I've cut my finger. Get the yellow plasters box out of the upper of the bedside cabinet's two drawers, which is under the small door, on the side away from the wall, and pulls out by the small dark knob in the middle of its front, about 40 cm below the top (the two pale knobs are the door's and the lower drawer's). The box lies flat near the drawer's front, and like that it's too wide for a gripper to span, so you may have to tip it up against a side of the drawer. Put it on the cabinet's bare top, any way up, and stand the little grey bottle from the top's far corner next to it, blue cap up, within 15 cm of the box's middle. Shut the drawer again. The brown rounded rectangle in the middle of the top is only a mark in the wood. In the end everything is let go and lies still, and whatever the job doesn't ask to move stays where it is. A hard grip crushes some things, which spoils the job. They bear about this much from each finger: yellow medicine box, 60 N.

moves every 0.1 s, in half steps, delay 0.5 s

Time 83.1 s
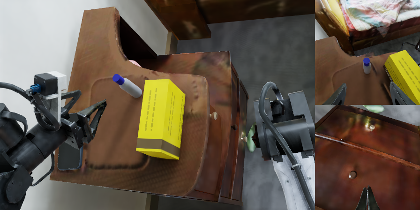C561 R466774311441576525498530405000 L406638308542550576587501451064

hold
hold
hold
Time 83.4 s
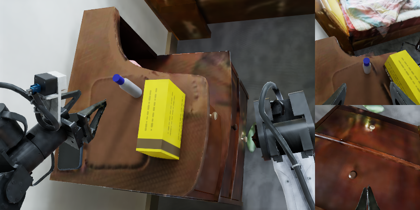C561 R466774311441576525498530405000 L406638308542550576587501451064

done
